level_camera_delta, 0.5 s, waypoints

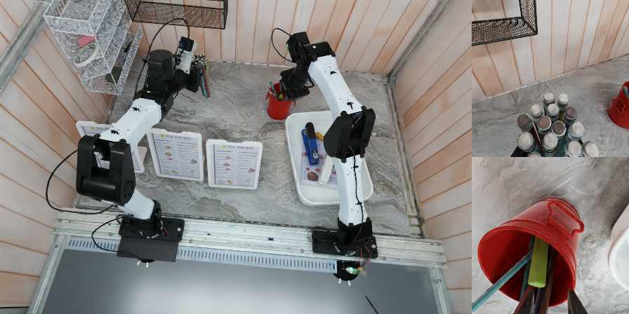R 192 784 651, -15 96 21, 40 26 -88, 28. L -105 662 658, 48 33 82, 87 -1 -50, 31. Camera 921, 2 89 46, 100 -2 0

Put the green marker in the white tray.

R494495511505504502501 L500500500500500500469
